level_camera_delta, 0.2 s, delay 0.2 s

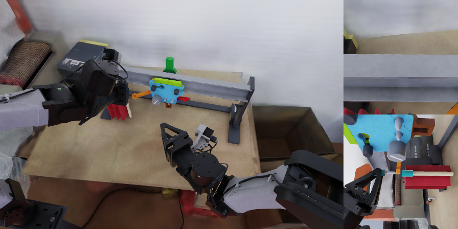R -19 531 318, -54 0 84, 2 100 0, 50. L -156 478 459, 18 50 84, 98 0 -21, 13. Camera 673, 0 81 58, 100 0 0

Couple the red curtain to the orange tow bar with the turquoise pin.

R500500500500500500501 L519489493500498500487
